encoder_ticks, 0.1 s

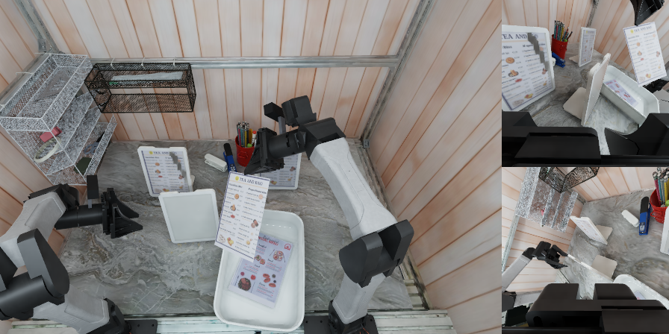R joints 19 101 112 -62 -42 20, 323 -60 315, 22 78 -58, 35 -62 -70, 0. L joints 25 91 63 -70 67 76, 271 277 151, 35 -86 -38, -80 -48 35, 63. Camera -116 -65 877, 63 0 -78, -2 -100 -1
2268,3193,3320,1343,1575,2281,0,2333,3084,2769,1249,2813,2914,63

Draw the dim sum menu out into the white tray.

2263,3142,3239,1316,1644,2304,0,2338,3059,2761,1272,2829,2916,64
